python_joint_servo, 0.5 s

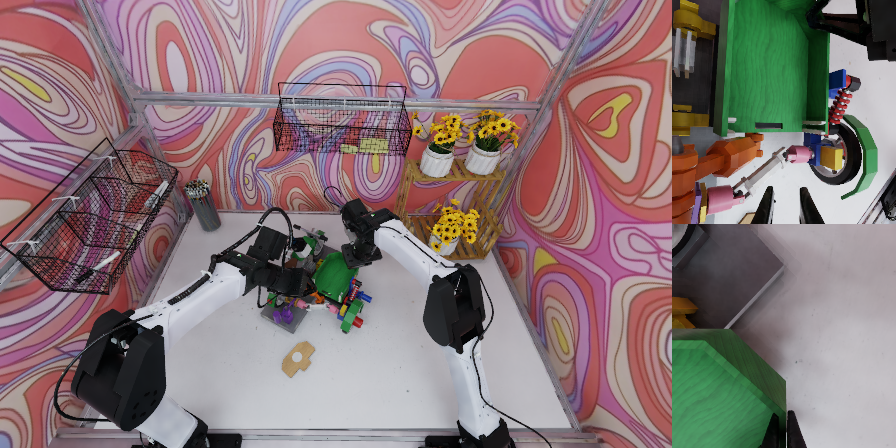R joints 30 130 121 -65 3 12, 444 -62 100, 26 9 -96, 30 -95 -1, 4. L joints -25 92 68 -34 28 -16, 329 67 143, 23 -62 -75, -36 -77 53, 14. Camera -90 15 818, 70 -1 -72, 0 -100 2
right.servo_j([0.519, 2.274, 2.109, -1.136, 0.052, 0.211])
right.gripper.move(0.004)
left.servo_j([-0.440, 1.608, 1.191, -0.585, 0.490, -0.278])
left.gripper.move(0.014)

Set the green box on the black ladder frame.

right.servo_j([0.519, 2.278, 2.079, -1.103, 0.052, 0.210])
right.gripper.move(0.000)
left.gripper.move(0.015)
